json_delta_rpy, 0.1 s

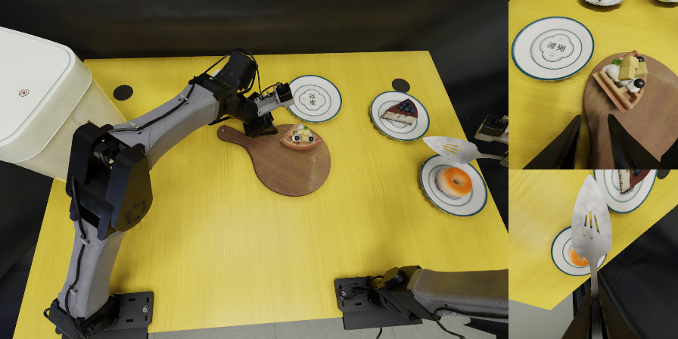R 253 -566 178, 19 -16 -97, 79 -57 25, 11. L 435 -92 52, 6 -68 -73, -98 -16 7, 40. Camera 94 -5 612, 35 -5 -93, -6 -100 3

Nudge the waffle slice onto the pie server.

{"right": {"position": {"x": 6.9, "y": 6.4, "z": -3.6}, "rotation": {"roll": 0.6, "pitch": 0.3, "yaw": 1.9}, "grip": 0.00}, "left": {"position": {"x": -0.4, "y": -0.9, "z": -3.2}, "rotation": {"roll": 0.0, "pitch": -0.2, "yaw": -0.2}, "grip": 0.43}}
